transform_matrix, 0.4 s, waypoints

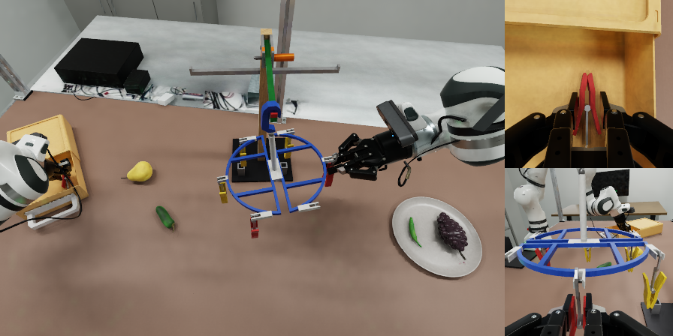R 550 -148 295, -29 89 -36, 96 29 -7, 18. L 571 724 34, 39 17 -91, 62 -78 12, 28. Camera 147 -15 839, 56 9 -82, 15 -99 0
right matrix: -0.040 0.956 -0.292 0.550 0.361 0.286 0.888 -0.148 0.932 -0.070 -0.356 0.295; gripper: 0.018
left matrix: 0.685 0.615 0.391 0.571 0.604 -0.779 0.168 0.724 0.408 0.121 -0.905 0.034; gripper: 0.028

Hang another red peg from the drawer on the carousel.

right matrix: -0.041 0.956 -0.290 0.551 0.363 0.284 0.887 -0.145 0.931 -0.069 -0.359 0.296; gripper: 0.000
left matrix: 0.688 0.603 0.403 0.577 0.591 -0.789 0.170 0.727 0.420 0.122 -0.899 0.030
